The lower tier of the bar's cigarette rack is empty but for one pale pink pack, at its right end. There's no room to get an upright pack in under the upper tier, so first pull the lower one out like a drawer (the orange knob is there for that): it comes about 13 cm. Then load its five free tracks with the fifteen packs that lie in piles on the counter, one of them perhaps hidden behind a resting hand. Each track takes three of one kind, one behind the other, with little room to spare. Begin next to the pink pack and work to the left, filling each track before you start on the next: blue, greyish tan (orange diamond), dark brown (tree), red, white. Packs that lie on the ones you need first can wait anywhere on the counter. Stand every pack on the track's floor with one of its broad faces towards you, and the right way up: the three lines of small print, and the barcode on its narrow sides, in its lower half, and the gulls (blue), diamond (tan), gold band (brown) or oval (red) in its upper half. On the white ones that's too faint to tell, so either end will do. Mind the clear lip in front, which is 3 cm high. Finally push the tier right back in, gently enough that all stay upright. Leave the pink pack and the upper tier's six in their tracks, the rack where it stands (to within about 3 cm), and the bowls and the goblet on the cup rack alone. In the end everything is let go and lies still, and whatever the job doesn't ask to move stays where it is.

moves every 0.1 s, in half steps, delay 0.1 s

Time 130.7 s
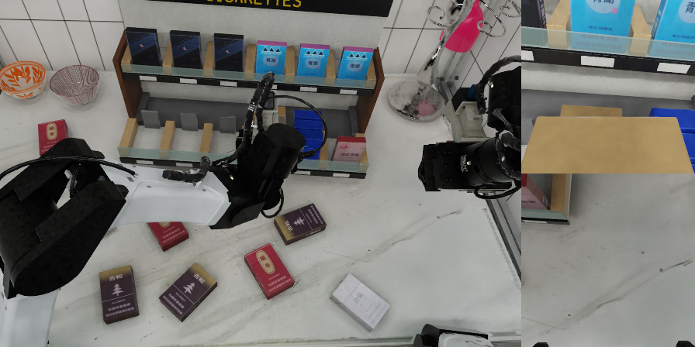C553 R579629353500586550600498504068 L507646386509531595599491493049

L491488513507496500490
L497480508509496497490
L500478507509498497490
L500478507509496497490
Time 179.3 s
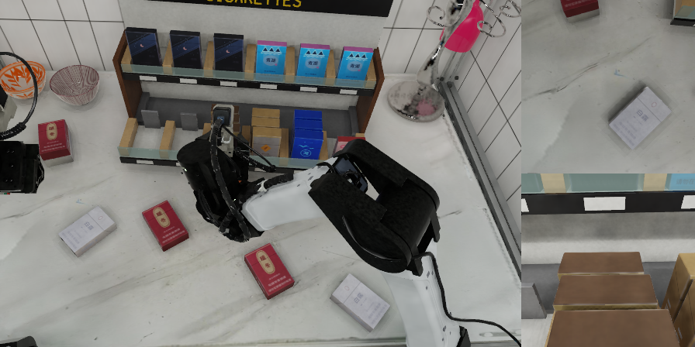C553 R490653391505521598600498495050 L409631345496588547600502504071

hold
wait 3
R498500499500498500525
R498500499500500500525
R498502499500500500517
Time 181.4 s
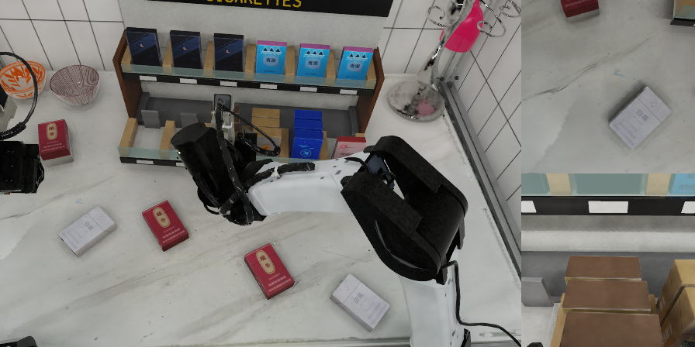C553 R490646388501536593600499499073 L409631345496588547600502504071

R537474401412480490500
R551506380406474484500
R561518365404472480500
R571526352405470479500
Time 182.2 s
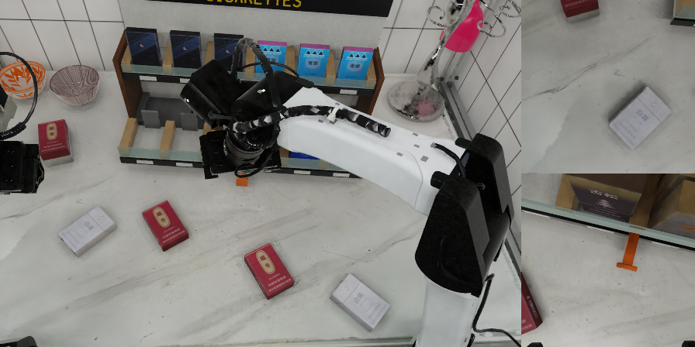C553 R497640364491591539597500524073 L409631345496588547600502504071

R561534362414464470500
R558554377416464467500
R557566389418464463500
R554572408429470466500
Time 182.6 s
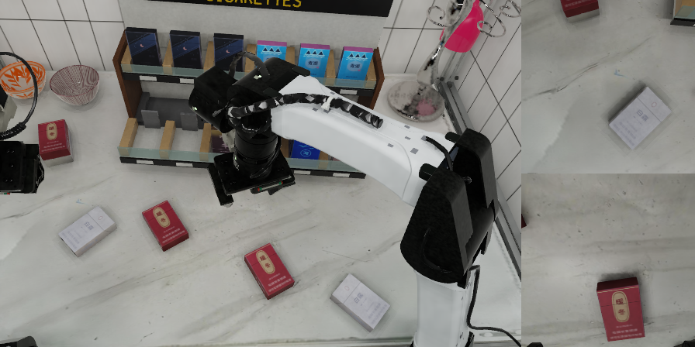C553 R502646350498600503592501539073 L409631345496588547600502504071

R548568424440476471500
R542554439455484477500
R541544448465490481500
R537524457474494485500
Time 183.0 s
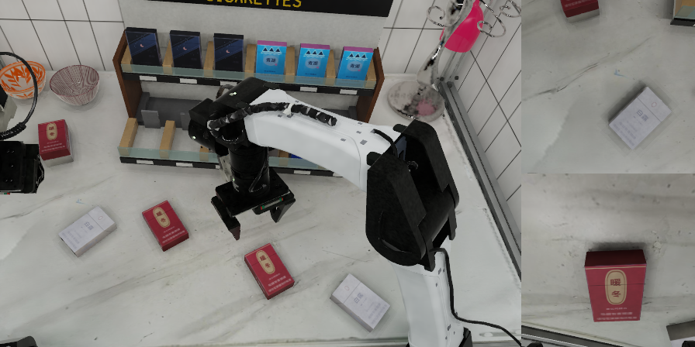C553 R505658344510598481587500549073 L409631345496588547600502504071

R532508464480498486500
R528498470485498490500
R528496470485498490500
R528496470485498490500
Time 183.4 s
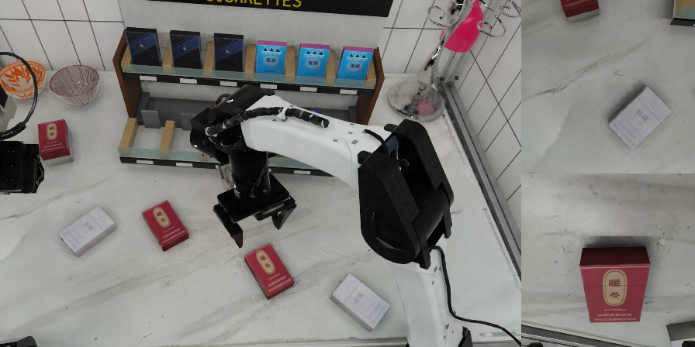C553 R506660343512597477587501550073 L409631345496588547600502504071

R528496470485500490500
R525496474488500489500
R518494481491500492500
R511494488493500495500
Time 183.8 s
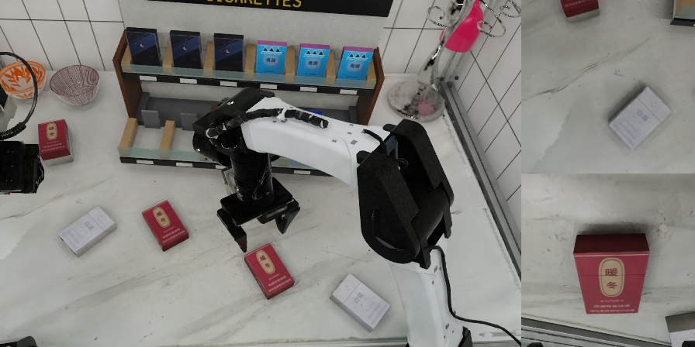C553 R508660340515595473586500550073 L409631345496588547600502504071

R507496493
hold
hold
hold
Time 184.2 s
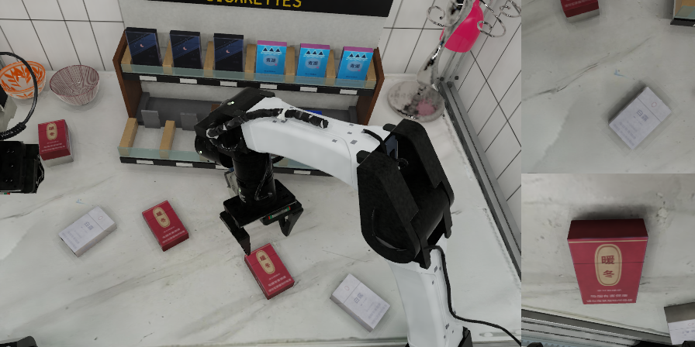C553 R509660339517594470586500550073 L409631345496588547600502504071

hold
R493506507505500503511
R488512511507500505511
R481532516509500508506
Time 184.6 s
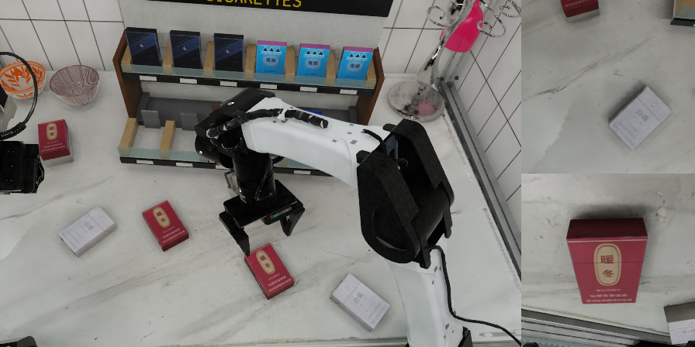C553 R509660339517594470586500550078 L409631345496588547600502504071

R475550519510498510500
R480572515507498507500
R482584512507498505500
R489584509503498502500
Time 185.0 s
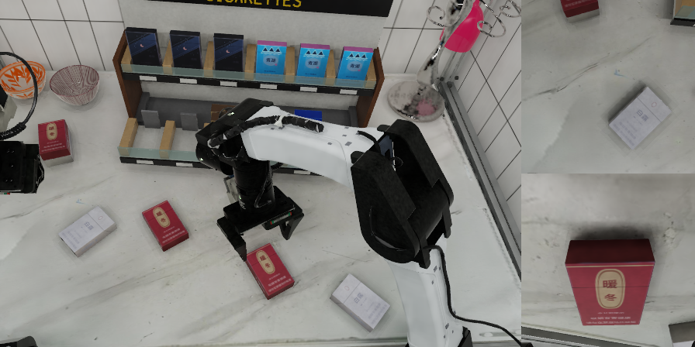C553 R509667339516594471586501550084 L409631345496588547600502504071

R491574506502500501500
R492552509503500502500
R490534508503500502500
R490522508
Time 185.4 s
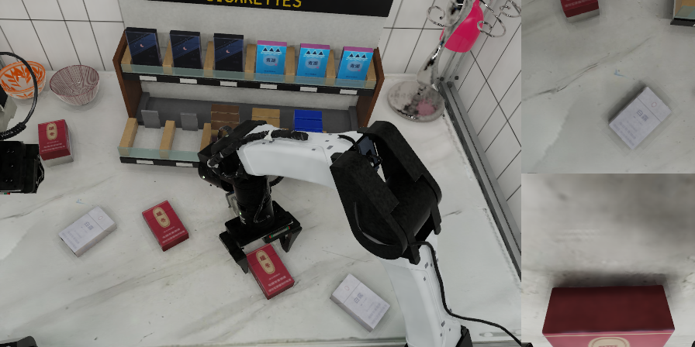C553 R510676338518594470586500551084 L409631345496588547600502504071

R491516506
R494514505
R494512505
R494512505
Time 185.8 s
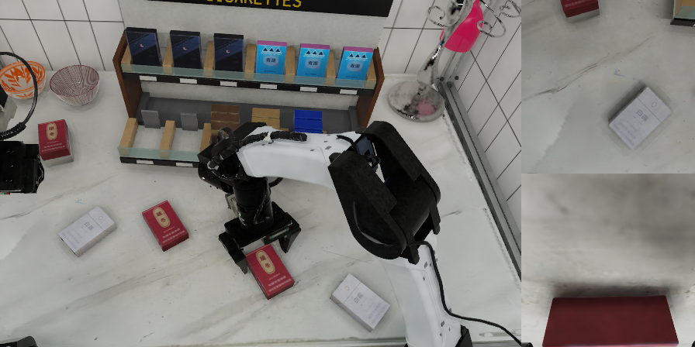C553 R509677339517594470586500551084 L409631345496588547600502504071

R494512505
R494510505
R497506505
R498502503
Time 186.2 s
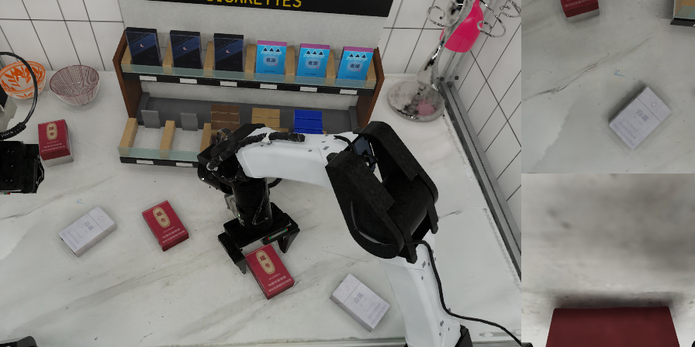C553 R509678339517594471586500551084 L409631345496588547600502504071

hold
hold
hold
R500500500501500498460
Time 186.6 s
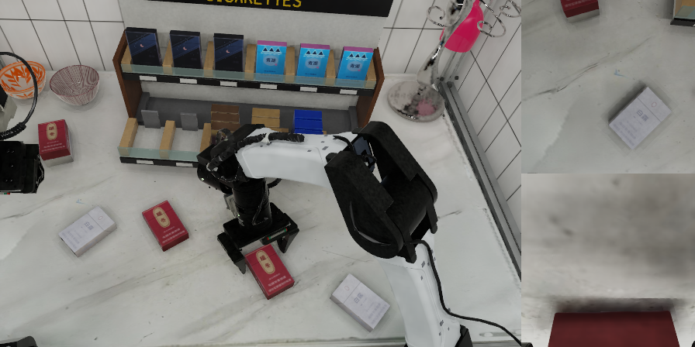C553 R508679339517594471586500551084 L409631345496588547600502504071

R500500500501500498460
R500500500500500500475
R500498500500500500492
R500498500500500500492
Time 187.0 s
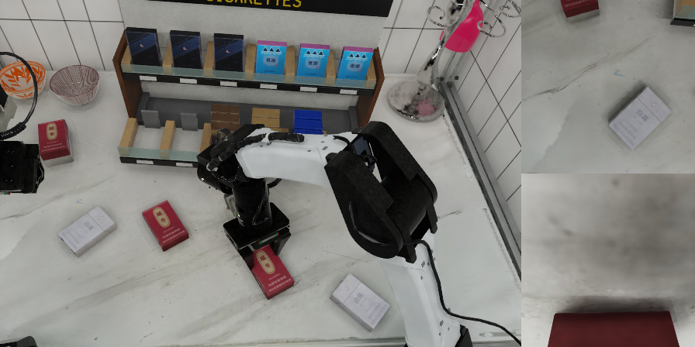C553 R509679339517594471586500551049 L409631345496588547600502504071

R500500500500500500492
R502494497498500499490
R506490495498500496490
R501472498502504497490
R493454503507506497490
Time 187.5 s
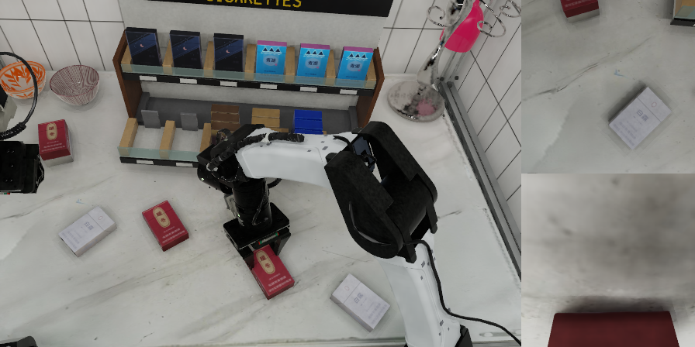C553 R509678339517594471586500550049 L409631345496588547600502504071

R463428525522514508490
R438408545537518516490
R409390568557522527490
R390378585571526534490
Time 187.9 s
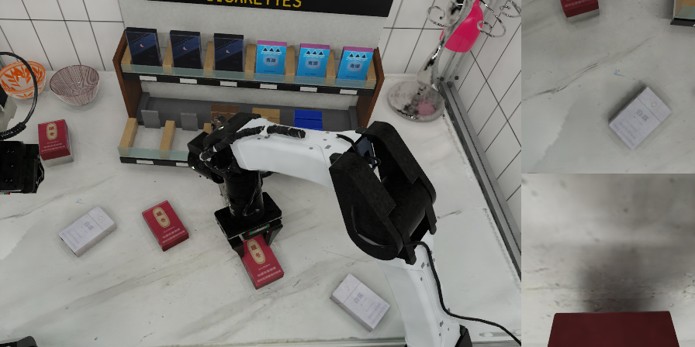C553 R503672343513597479589498545049 L409631345496588547600502504071

R380372600585528542490
R378374610592530546490
R387378614594530548490
R391374619598532548490
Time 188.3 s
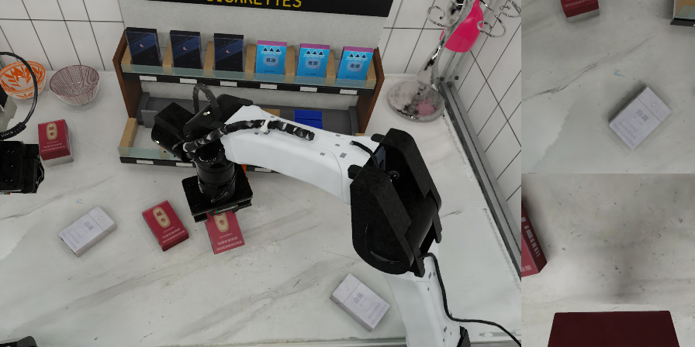C553 R486659354497599514593498536049 L409631345496588547600502504071

R400366620600532549490
R407354618603534552490
R417346613604534550490
R428342608604536550490
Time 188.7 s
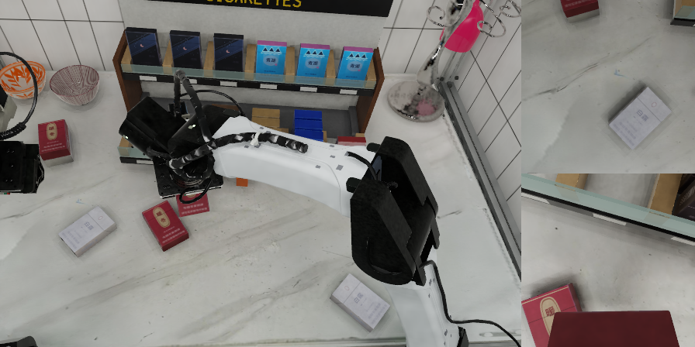C553 R473650366486584553597500525049 L409631345496588547600502504071

R443342604600536545490
R452346601597536543490
R474376608585538535490
R493414612572538526490
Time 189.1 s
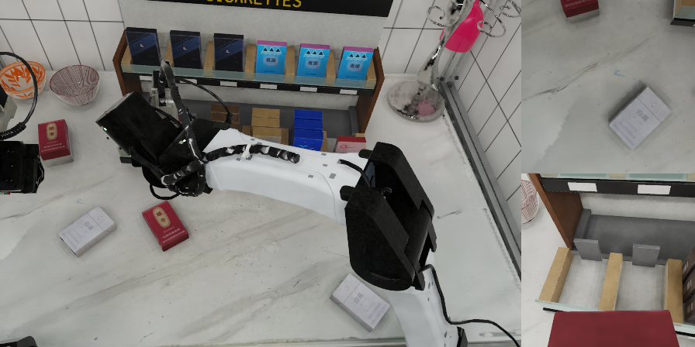C553 R464634379483550585599509514049 L409631345496588547600502504071

R518462615553536515490
R536482620538532512490
R545490604526526508490
R539494585517520507490
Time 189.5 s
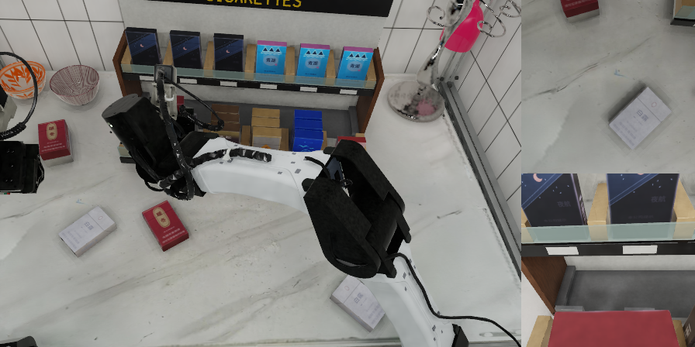C553 R465638394495532594600506503049 L409631345496588547600502504071

R522492549512512504490
R506492526509508501490
R498482511509504504490
R497472508510504507490
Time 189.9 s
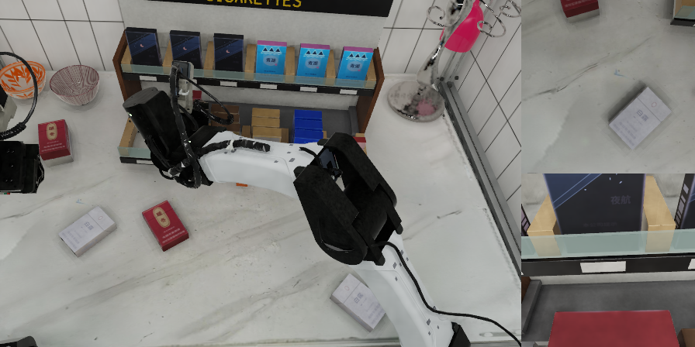C553 R471644402502532595600503497049 L409631345496588547600502504071

R497466508512504508490
R497464508510504510490
R497464508510504510490
R497464508510504510490
R498468506510504510490
R499474504509504508490
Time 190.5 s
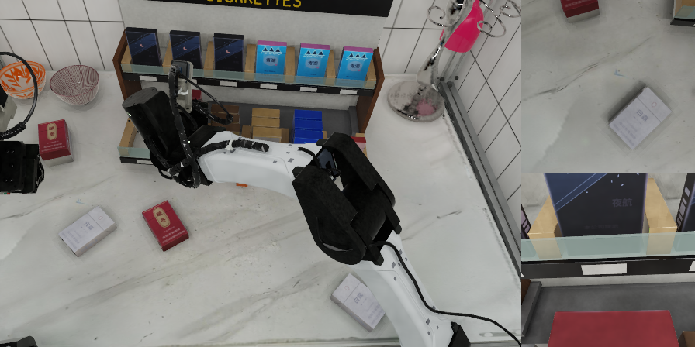C553 R471642403502531595600503496049 L409631345496588547600502504071

R499482502507502505490
R499488502
R498492499
hold
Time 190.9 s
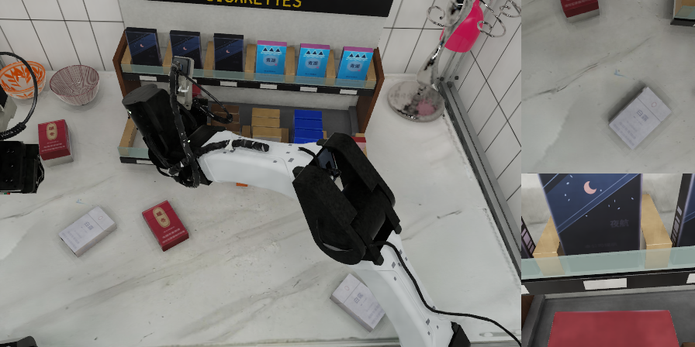C553 R471640403503527596600506495049 L409631345496588547600502504071

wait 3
R499500497
R498502496
R496504495
R495510494497500498490
R496516495
R497528498496500495490
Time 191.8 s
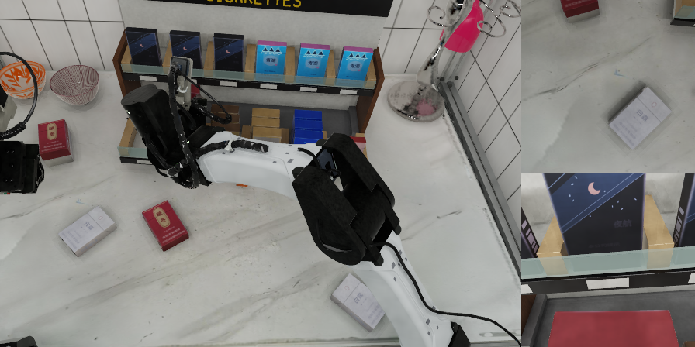C553 R470640403503527596600506495049 L409631345496588547600502504071

R498542499493500493490
R500558500492500490490
R500574500489500488490
R498580503487500486490
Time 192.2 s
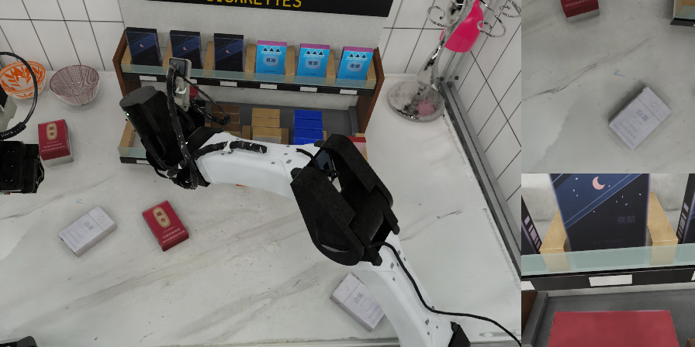C553 R469642403503528596600505496049 L409631345496588547600502504071

R497578505487500486490
R497564508491500489490
R498548506493500493490
R501536506495500494490
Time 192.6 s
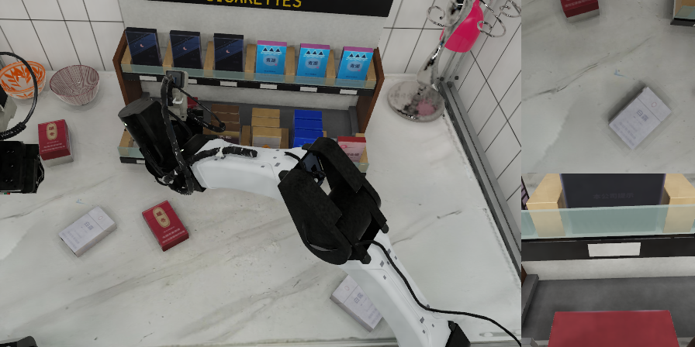C553 R469649403504531595600500496049 L409631345496588547600502504071

R502530504495500497490
R502528504495500497490
R502528504495500497490
R502528504495500497490
R502528504495500497490
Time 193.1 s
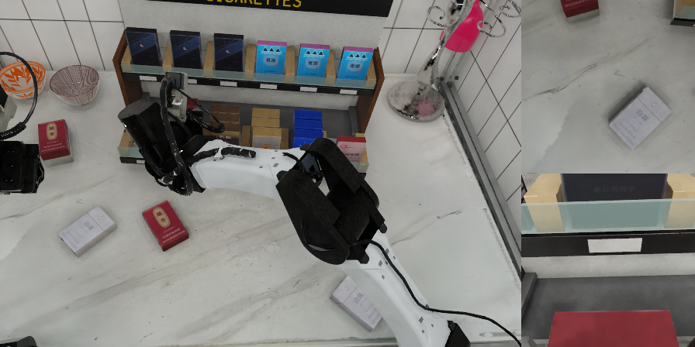C553 R468650404505531595600500495049 L409631345496588547600502504071

R502526504495500497490
R502520501
R502510501
hold
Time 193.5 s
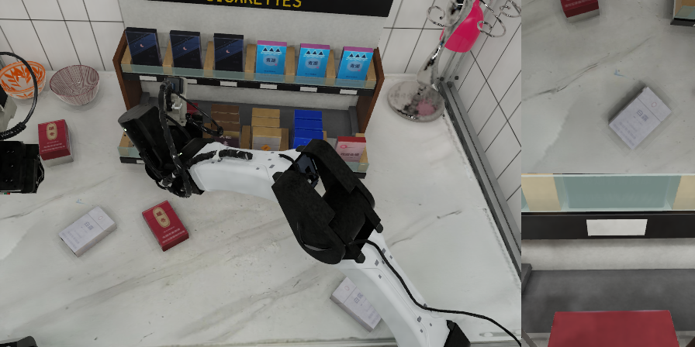C553 R468653404505532594600497495049 L409631345496588547600502504071

hold
hold
hold
hold
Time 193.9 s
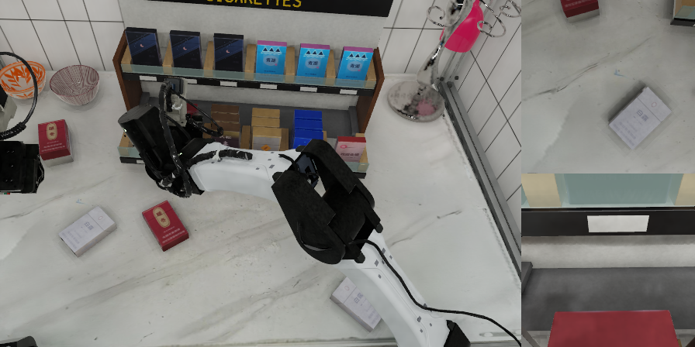C553 R468653404505533594600498496049 L409631345496588547600502504071

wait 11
R500498500500500500522 L500500500500500500512
R500498500500500500522 L500500500500500500512
R500498500500500500515 L500502500498500499507
hold
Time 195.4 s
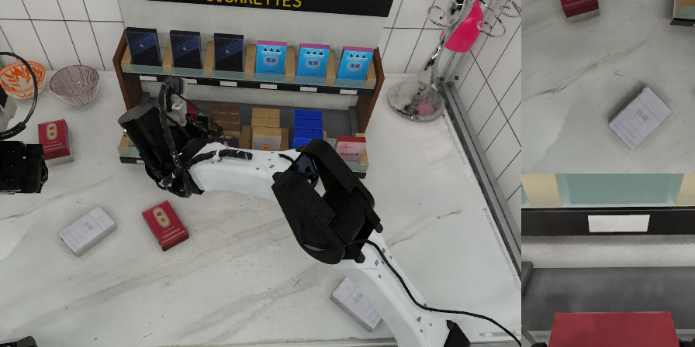C553 R468653404505533594600498496069 L409631345496588547600502504083

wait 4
R500494500
R500490500
R505478496
R509464494
R520434485495502504500 L501504498498490499500
